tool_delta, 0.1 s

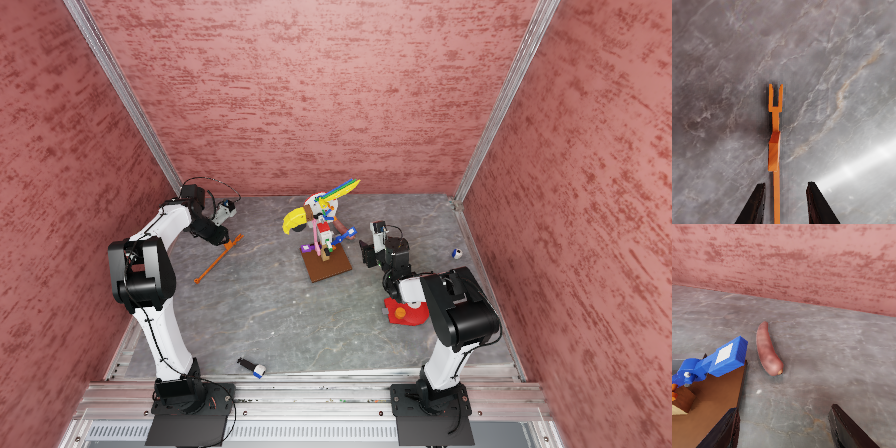R 115 771 564, -34 34 88, 93 0 36, 56. L -388 799 593, 16 94 30, 86 2 -51, 26. Camera 889, 0 77 64, 100 0 0

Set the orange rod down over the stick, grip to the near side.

R500500500500500500501 L494496506498495500499
